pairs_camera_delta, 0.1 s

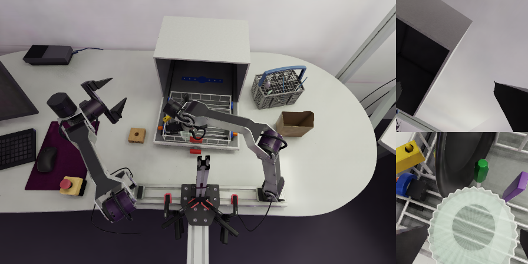R -47 -18 898, -10 13 99, 97 -20 13, 83. L -291 -152 744, 54 -68 50, -35 -72 -60, 87. Camera 920, 1 -48 -88

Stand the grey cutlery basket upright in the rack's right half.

R: position x=+1 y=-12 z=-24 rotation rx=-0.3 ry=+0.3 rz=-0.2 grip=+1 | L: position x=-2 y=+1 z=+4 rotation rx=-0.6 ry=+0.2 rz=-0.4 grip=+1
